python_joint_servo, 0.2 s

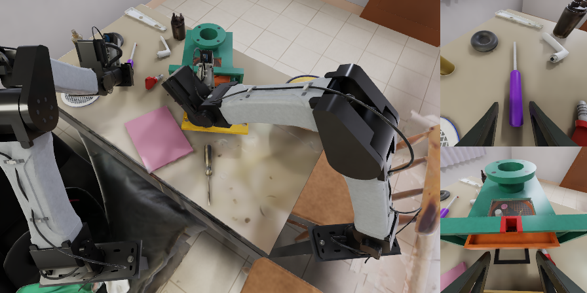R joints 52 127 90 -13 47 41, 427 29 99, 85 -11 -52, -13 -99 -1, 72. L joints 0 129 77 15 4 3, 576 300 29, 79 -7 -60, -9 -100 1, 49. Camera -26 46 605, 46 -7 -89, -8 -100 4
right.servo_j([0.900, 2.209, 1.565, -0.225, 0.820, 0.722])
right.gripper.move(0.072)
left.servo_j([0.000, 2.257, 1.338, 0.268, 0.075, 0.050])
left.gripper.move(0.049)

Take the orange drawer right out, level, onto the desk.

right.servo_j([0.893, 2.219, 1.568, -0.207, 0.802, 0.699])
left.servo_j([0.000, 2.207, 1.349, 0.268, 0.079, 0.047])
left.gripper.move(0.050)
